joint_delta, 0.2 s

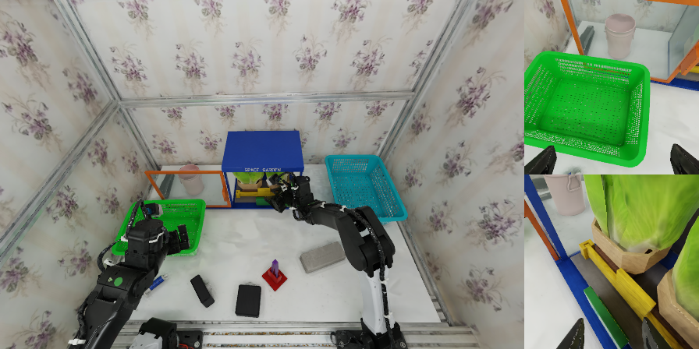R joints 24 125 77 18 -25 -14, 495 -15 90, 56 70 -45, 78 -62 0, 47. L joints -12 47 50 -44 -19 -15, 256 302 243, 78 17 -60, 21 -98 -1, 96. Camera -60 -4 860, 66 2 -75, 0 -100 -3

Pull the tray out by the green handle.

R495504502490482492501
